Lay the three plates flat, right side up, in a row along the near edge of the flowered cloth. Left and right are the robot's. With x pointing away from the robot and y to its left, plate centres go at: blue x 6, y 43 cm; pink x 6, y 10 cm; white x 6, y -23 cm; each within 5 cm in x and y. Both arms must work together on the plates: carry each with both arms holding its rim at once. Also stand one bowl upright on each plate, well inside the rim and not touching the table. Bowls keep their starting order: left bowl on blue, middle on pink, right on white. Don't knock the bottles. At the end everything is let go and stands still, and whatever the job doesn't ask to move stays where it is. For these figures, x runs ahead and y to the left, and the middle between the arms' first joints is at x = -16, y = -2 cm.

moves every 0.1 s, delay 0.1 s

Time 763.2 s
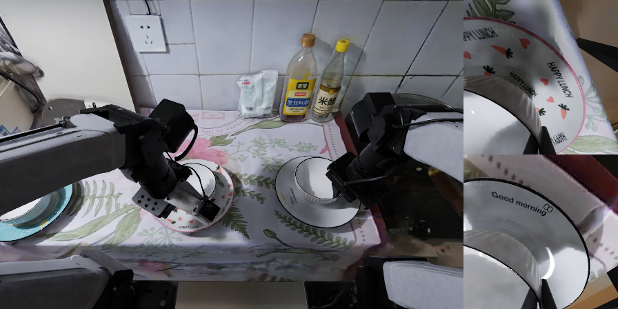C550 R555624323491599514556517419005 L467624319508599511449514415005

R499506496 L502500503503499499500
R499505495 L502500502
R499505495 L502500502
R499505494498499501540 L502499502502499499540
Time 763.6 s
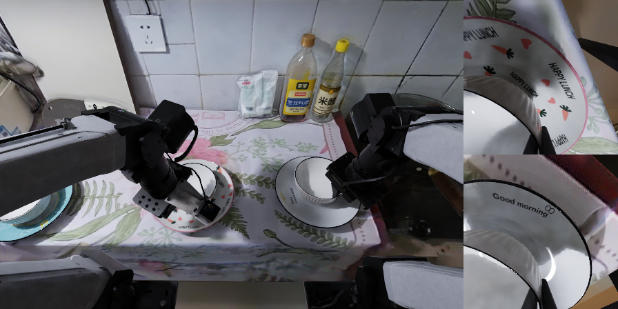C550 R555625323491598515556517419005 L467624319508599512450514415005

R499504495498500501540 L502499502502499499540
R500503496498500501531 L501499500501499500531
R501503495498500500508 L500500498500500500509
R501503495 L499501497
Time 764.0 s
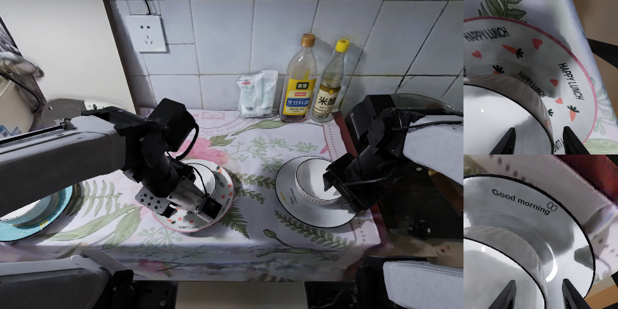C550 R555625323489598515556519419049 L468624321509598515450518415050

R500502496 L498501497
R500501497 L498501498
R501500498 L498501498
R501500498 L499501498
R501500498 L499501498
R500500498
hold
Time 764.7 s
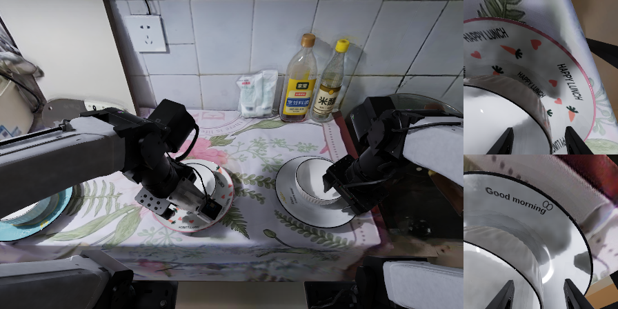C550 R555626322489598514556518419051 L468624320509598515450518415052

hold
hold
hold
hold
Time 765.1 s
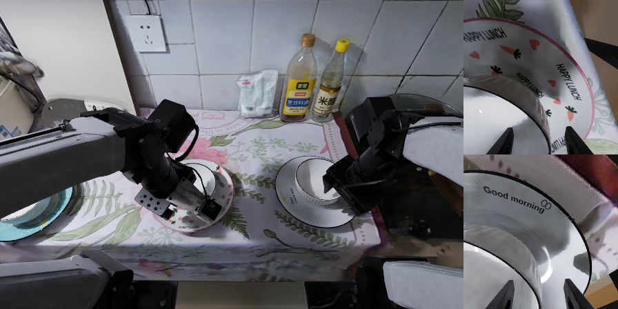C550 R555626322489598513556517419051 L468624320509598515450517415052

hold
R501492500 L500492499
R501483499 L499483499
R501466499 L499465499
R501450502 L501449502
R501441502 L501441501
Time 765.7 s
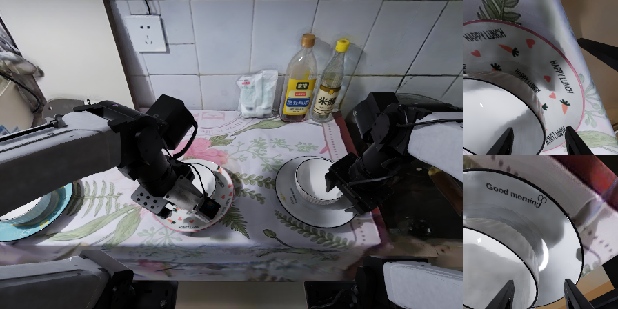C550 R555623321489599512556516419051 L467621319508599513450516415052

R501440497 L499441497
R501452492497500500500 L497451493
R500462490496500500500 L496460492497500502500
R500479490495499500500 L496479492496500502500
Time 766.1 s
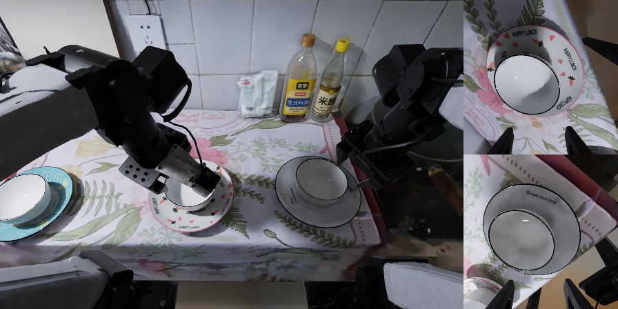C550 R555602324489598518556521419051 L468600321511598518450521416052

R500490493496499500500 L497491494496500502500
R500497496496499500500 L498498497497500502500
L500497500
R500498502 L501496503
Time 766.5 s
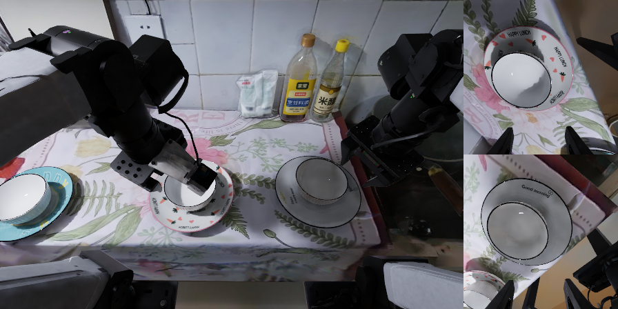C550 R555599321489599514556517419051 L467598319509599514450517415052

R500497503 L501496504
R500497504 L502497504
R500498503 L501498502
R500499502 L501499502
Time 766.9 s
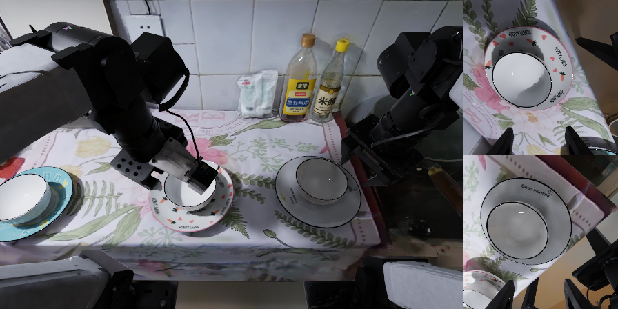C550 R555599321489599513556517419051 L467597319509599514450517415052

hold
hold
hold
hold
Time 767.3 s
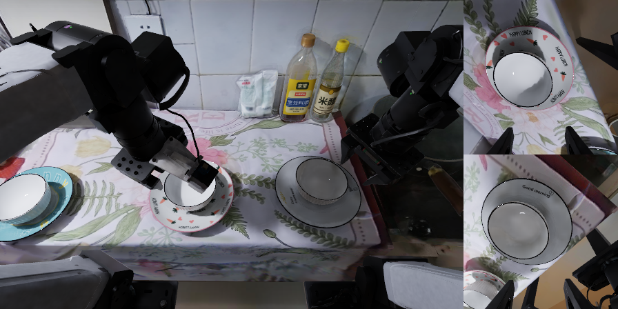C550 R555598322489599513556517419051 L467597319509599514450517415052

hold
hold
hold
hold
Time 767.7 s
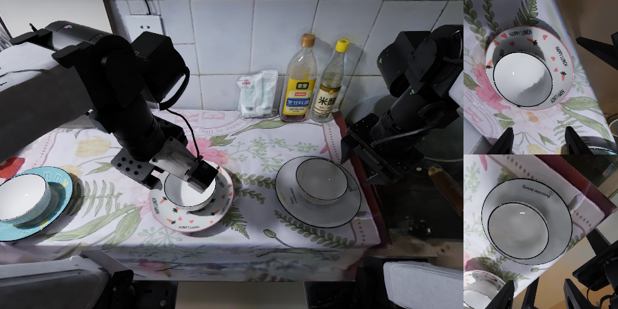C550 R555598322489599513556517419051 L467597319508599514450517415052

hold
hold
hold
hold
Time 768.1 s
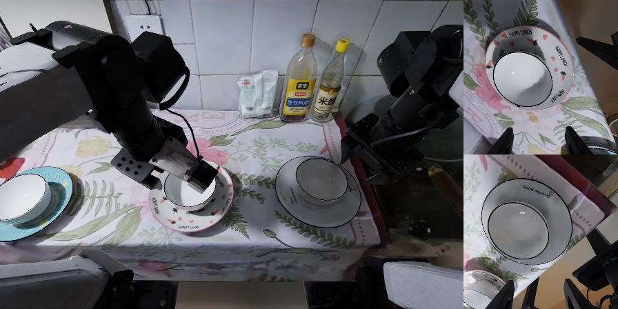C550 R555598322489599513556517419051 L467597319508599514450517415052

hold
hold
hold
hold
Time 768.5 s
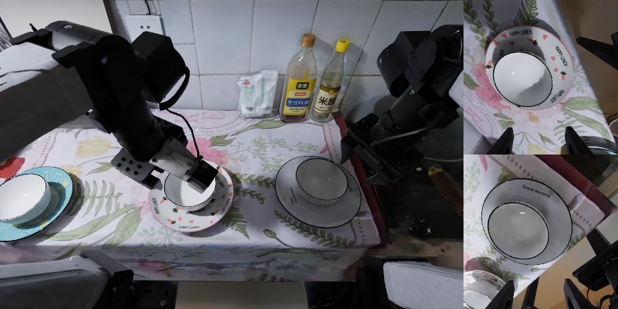C550 R555598322489599513556517419051 L467597319508599514450517415052

done
